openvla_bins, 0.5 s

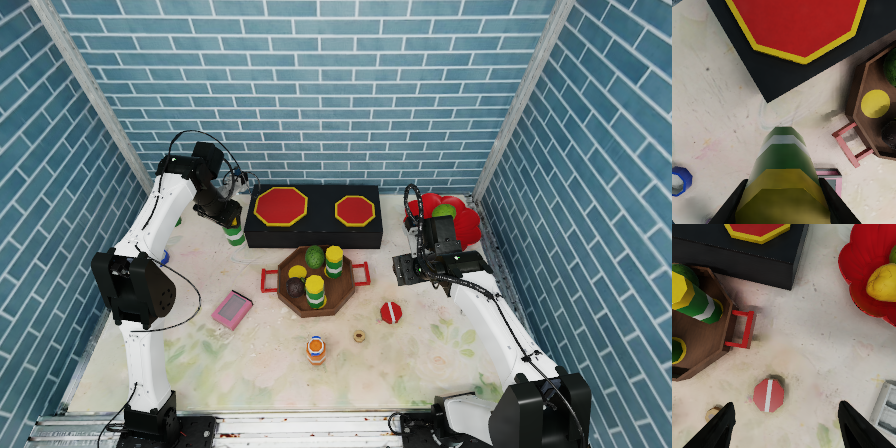R 181 102 825, -16 10 98, 97 -19 18, 71. L -283 -8 896, 12 41 90, 88 38 -29, 46. Camera 890, 1 -64 -77

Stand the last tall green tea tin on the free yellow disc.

128 128 128 128 128 128 201 229 158 129 128 126 122 93
